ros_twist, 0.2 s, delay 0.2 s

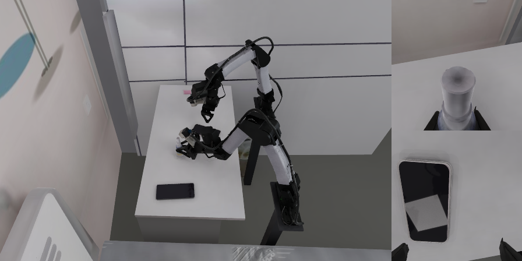R 330 -146 89, 4 -3 -100, -27 -96 2, 92. L 475 57 56, 90 -27 -34, -29 -96 1, 31. Camera 370 914 1032, 2 -71 -71, -100 -3 0

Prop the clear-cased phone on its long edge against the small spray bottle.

right_twist: {linear: {x: 0.006, y: 0.010, z: -0.049}, angular: {x: 0.02, y: 0.02, z: -0.03}}
right_gripper: {position: 0.092}
left_twist: {linear: {x: 0.003, y: -0.002, z: -0.027}, angular: {x: -0.02, y: -0.04, z: -0.03}}
left_gripper: {position: 0.000}
